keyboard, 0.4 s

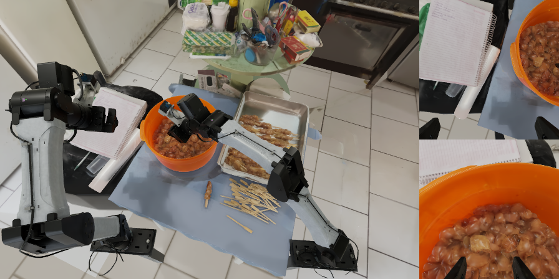R -130 704 490, -64 68 36, 48 -2 88, 47. L -322 546 404, 0 88 48, 100 3 -6, 95. Camera 853, 1 85 53, 100 -1 0

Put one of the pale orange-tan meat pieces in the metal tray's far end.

R> a9 f8 w2 x1
